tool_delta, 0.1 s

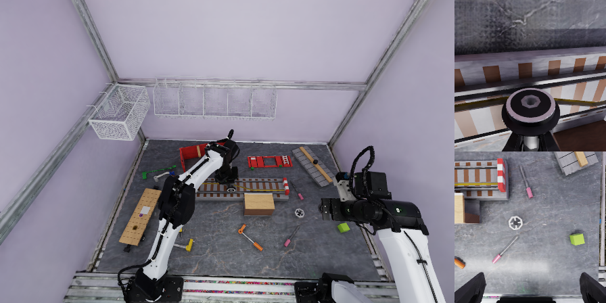R 373 621 267, 1 90 43, 100 0 -2, 92. L 25 787 461, 25 97 -1, 97 -25 0, 15. Camera 859, 1 77 64, 100 -1 0

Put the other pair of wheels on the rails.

R500500500500500500500 L501499506500500500485
